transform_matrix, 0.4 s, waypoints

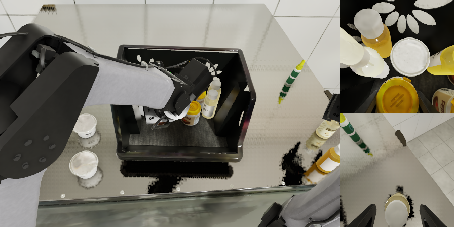R 271 -523 87, 53 -36 -77, -57 -82 -1, 61. L 362 -47 54, 63 11 -77, 17 -99 0, 52. Camera -74 3 556, 63 -12 -76, -12 -99 5
right matrix: 0.627 -0.568 0.533 0.271 -0.441 -0.823 -0.358 -0.523 0.642 -0.010 -0.767 0.087; gripper: 0.061
left matrix: 0.759 0.169 0.629 0.362 0.131 -0.986 0.107 -0.047 0.638 0.001 -0.770 0.054; gripper: 0.052

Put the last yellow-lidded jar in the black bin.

right matrix: 0.628 -0.571 0.528 0.270 -0.444 -0.821 -0.360 -0.524 0.639 -0.008 -0.769 0.086; gripper: 0.056
left matrix: 0.760 0.168 0.628 0.362 0.130 -0.986 0.107 -0.047 0.637 0.000 -0.771 0.053; gripper: 0.016
